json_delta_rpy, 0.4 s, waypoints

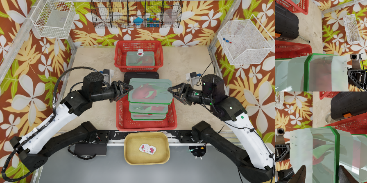R 151 -131 282, 44 77 -45, -1 -50 -86, 49. L 163 77 284, 38 -82 -42, -4 -47 88, 47. Camera -185 27 887, 49 1 -87, 0 -100 -1

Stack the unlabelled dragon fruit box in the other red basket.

{"right": {"position": {"x": 4.6, "y": 3.4, "z": 4.8}, "rotation": {"roll": 1.3, "pitch": -0.5, "yaw": 0.0}, "grip": 0.48}, "left": {"position": {"x": 4.0, "y": 0.2, "z": 1.3}, "rotation": {"roll": -0.4, "pitch": -0.2, "yaw": 0.7}, "grip": 0.46}}
